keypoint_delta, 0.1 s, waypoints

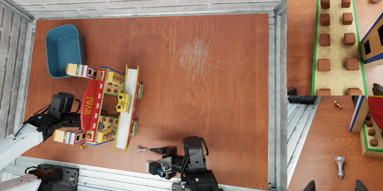R -72 629 -178, -89 45 3, 4 1 100, 51. L -291 665 -48, 69 72 -8, -16 4 -99, 93. Camera 696, -16 98 10, 99 17 0

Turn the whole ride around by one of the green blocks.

R500500501499500495499500504 L502507497502494488502504498
